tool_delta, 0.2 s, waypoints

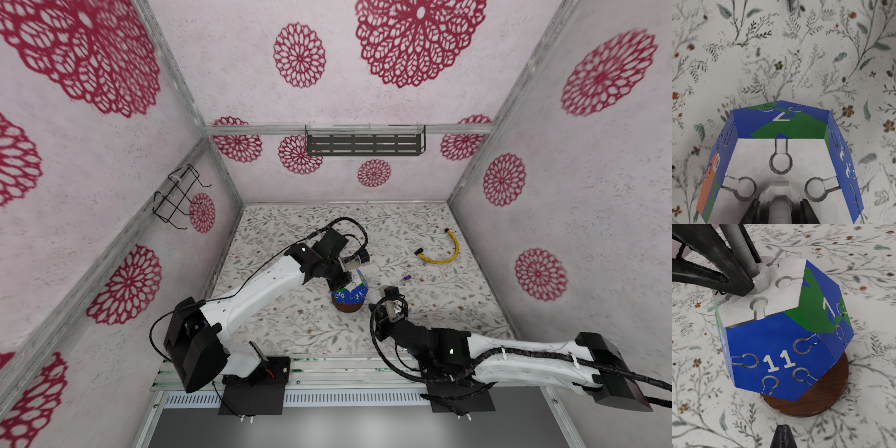R 111 659 208, -56 45 70, 83 28 48, 0. L 37 627 292, 50 85 16, 32 -1 -95, 22. Camera 799, 0 77 64, 100 0 0

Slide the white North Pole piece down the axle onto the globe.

R500500500 L475506512496489498478
